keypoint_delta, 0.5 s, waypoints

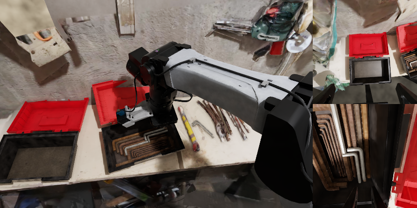R 12 489 282, -1 100 3, -24 -4 97, 22. L -363 255 211, 1 88 47, 100 -2 0, 95. Camera 555, 0 81 58, 100 -1 0

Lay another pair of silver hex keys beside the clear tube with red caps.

R487517499502500491496501499 L500500500
